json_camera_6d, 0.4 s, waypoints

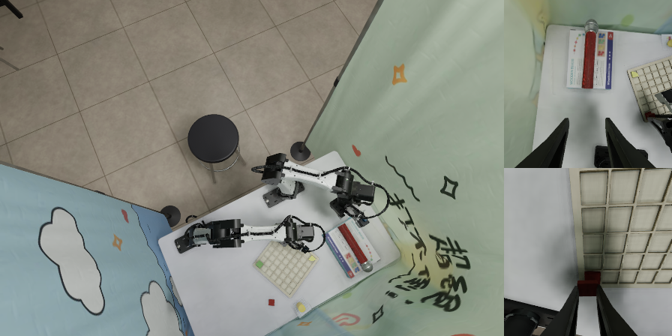R 151 296 1285, 5 24 97, -65 74 -15, 24. L 379 183 1151, 25 62 75, -85 51 -14, 50. Camera 1358, 0 -25 -97
{"right": {"position": [0.151, 0.296, 1.285], "rotation": [0.758, 0.623, -0.195, -0.651, 0.744, -0.150], "gripper": 0.024}, "left": {"position": [0.379, 0.183, 1.151], "rotation": [0.470, 0.598, -0.649, -0.848, 0.510, -0.144], "gripper": 0.050}}

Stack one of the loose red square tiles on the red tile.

{"right": {"position": [0.145, 0.301, 1.291], "rotation": [0.758, 0.629, -0.172, -0.652, 0.738, -0.175], "gripper": 0.013}, "left": {"position": [0.379, 0.183, 1.151], "rotation": [0.469, 0.599, -0.649, -0.848, 0.510, -0.143], "gripper": 0.050}}
